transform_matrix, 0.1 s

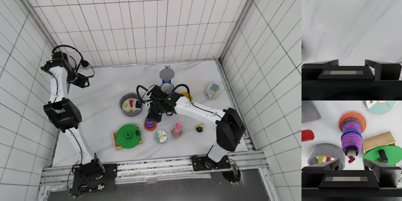R 250 10 130, 13 46 -88, -97 26 0, 51. L 479 385 167, 30 -17 -94, 51 86 0, 56. Camera -121 13 933, 50 -2 -86, -7 -100 -2
right matrix: -0.225 -0.966 0.126 0.250 -0.849 0.258 0.461 0.010 -0.478 -0.003 -0.878 0.130; gripper: 0.051
left matrix: -0.809 0.507 0.298 0.479 0.476 0.862 -0.173 0.385 -0.344 0.001 -0.939 0.167; gripper: 0.056

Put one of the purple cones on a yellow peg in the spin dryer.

right matrix: -0.215 -0.966 0.144 0.254 -0.840 0.258 0.477 0.014 -0.498 -0.019 -0.867 0.123; gripper: 0.050
left matrix: -0.809 0.506 0.299 0.479 0.476 0.862 -0.173 0.385 -0.345 0.003 -0.938 0.167
